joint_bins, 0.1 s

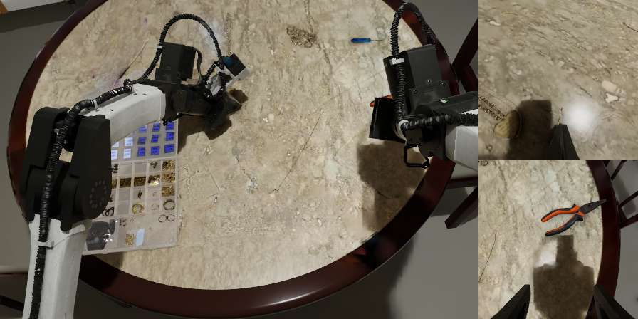R joints 17 102 71 -25 17 21, 442 -230 122, 60 -14 -79, -18 -98 3, 64. L joints -14 145 108 -15 31 32, 564 80 15, 39 -63 -67, -84 -54 2, 0. Camera 10 -17 727, 50 10 -86, 5 -99 -9

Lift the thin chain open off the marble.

131 139 133 134 132 132 159 126 129 131 128 127 128 0
